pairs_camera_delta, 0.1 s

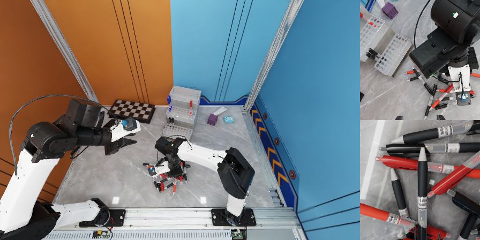R -47 274 803, -18 69 71, -33 -72 62, 27. L -170 66 565, 63 14 77, 26 89 -37, 28. Camera 878, 0 -65 -76

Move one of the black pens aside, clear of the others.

R: position x=-2 y=+4 z=+6 rotation rx=-0.1 ry=+0.0 rz=+0.3 grip=+1 | L: position x=+0 y=+0 z=+0 rotation rx=-0.1 ry=-0.1 rz=-0.1 grip=+1
